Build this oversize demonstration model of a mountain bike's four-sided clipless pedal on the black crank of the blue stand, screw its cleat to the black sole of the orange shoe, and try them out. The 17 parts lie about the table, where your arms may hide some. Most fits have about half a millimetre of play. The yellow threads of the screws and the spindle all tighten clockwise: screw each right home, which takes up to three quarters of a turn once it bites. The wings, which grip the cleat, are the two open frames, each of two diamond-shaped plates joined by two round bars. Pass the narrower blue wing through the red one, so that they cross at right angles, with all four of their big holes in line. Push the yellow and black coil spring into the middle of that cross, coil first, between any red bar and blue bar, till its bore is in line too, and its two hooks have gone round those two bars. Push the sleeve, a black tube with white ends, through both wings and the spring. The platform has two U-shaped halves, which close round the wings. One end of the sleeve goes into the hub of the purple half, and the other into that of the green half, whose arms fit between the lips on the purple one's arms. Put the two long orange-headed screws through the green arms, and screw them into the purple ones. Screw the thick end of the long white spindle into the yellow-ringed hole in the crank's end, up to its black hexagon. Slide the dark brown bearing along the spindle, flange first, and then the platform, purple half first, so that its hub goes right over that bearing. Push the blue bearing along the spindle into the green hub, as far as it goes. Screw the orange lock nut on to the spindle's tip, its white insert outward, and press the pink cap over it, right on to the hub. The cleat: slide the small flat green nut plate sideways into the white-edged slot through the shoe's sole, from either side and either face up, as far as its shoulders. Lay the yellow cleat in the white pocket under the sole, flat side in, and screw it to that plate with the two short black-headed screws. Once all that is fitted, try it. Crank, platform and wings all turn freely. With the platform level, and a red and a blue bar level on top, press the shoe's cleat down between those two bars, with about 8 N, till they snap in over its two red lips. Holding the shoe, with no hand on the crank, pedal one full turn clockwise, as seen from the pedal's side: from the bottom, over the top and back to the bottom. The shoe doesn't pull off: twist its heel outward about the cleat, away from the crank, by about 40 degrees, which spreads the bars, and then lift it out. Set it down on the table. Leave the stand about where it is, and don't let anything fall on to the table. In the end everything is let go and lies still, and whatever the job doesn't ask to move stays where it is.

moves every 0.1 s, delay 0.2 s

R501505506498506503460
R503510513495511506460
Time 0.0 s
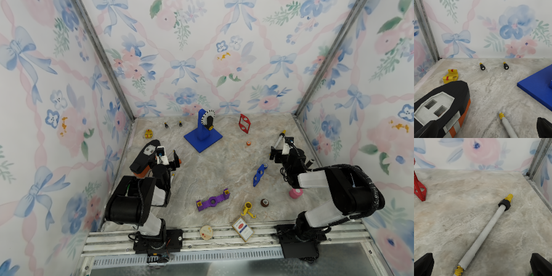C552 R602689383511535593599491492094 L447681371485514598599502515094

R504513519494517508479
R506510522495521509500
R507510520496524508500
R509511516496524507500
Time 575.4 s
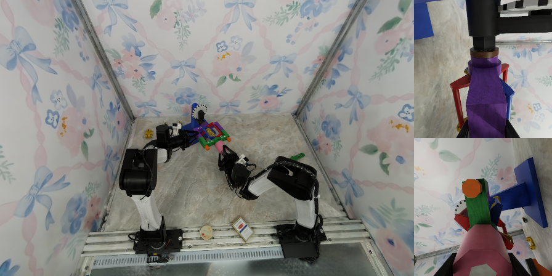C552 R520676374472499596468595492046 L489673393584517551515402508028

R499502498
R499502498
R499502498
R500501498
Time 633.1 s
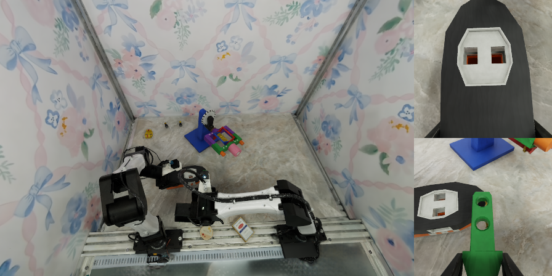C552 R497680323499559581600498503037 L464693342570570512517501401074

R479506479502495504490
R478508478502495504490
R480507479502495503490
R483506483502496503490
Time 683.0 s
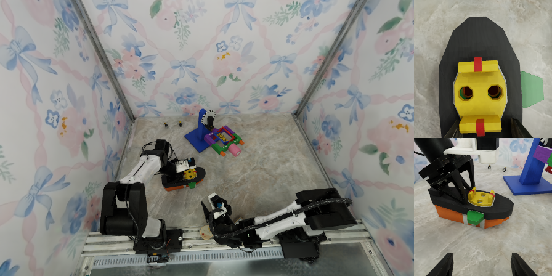C552 R501682312450525583586499551056 L472693343547588512523500403045

hold
L499493503
L497487505
L494479508501497501500
L494471513503496500500
L494473525508489502500
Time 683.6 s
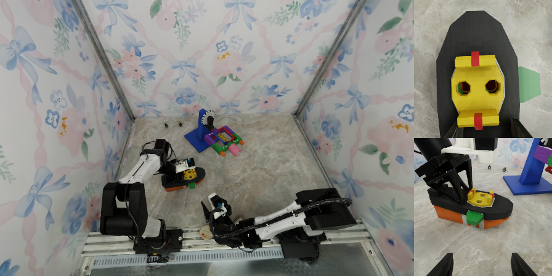C552 R501682312450525583586499551056 L471693341544589508524497403046

L493477534510483503500
L492483540512478504500
L492485546515476504500
L493485551517474503500
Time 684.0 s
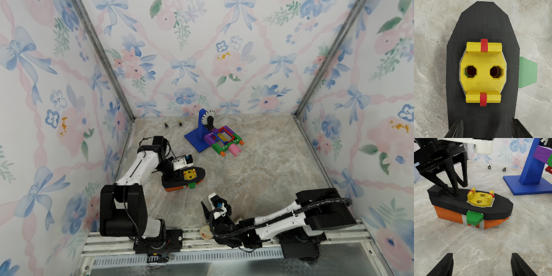C552 R501682312450525583586499551056 L467689342538592509533495406046

L494483554519473502500
L495482554521473500500
L496481554522473499500
L496480556522473498500
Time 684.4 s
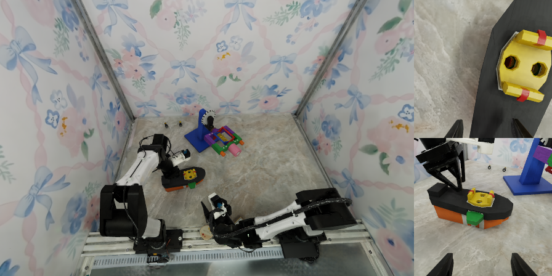C552 R501682312450525583586499551056 L462690348526595519555502416046

L497478558523473497500
L499478565523474495500
L501479571523474494500
L504480564521480494500
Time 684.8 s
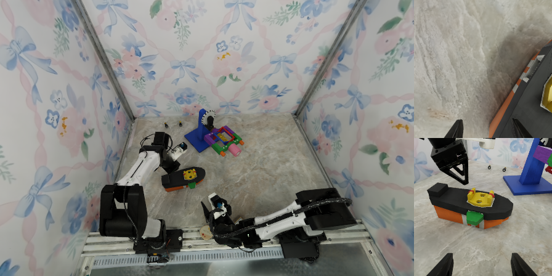C552 R501682312450525583586499551056 L459689357515593533573512433046

L506476569522482493500
L507473572524484493500
L508474577524484493500
L510477578524484492500
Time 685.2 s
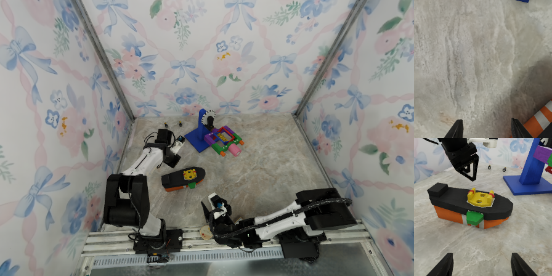C552 R501682312450525583586499551056 L457691368507591541585516449046

L510478578524483491500
L511477577525483491500
L511478577526483491500
L512478577526483490500
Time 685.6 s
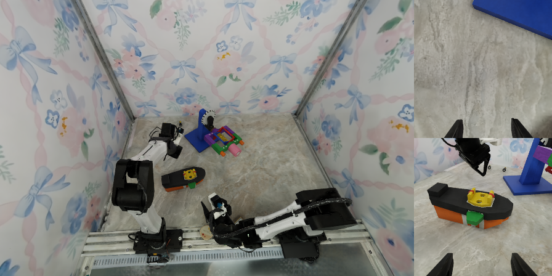C552 R501682312450525583586499551056 L456693383500588548591519464046

L511478573526484490500
L512479573526484489500
L512480573527484488500
L513479568526485489500
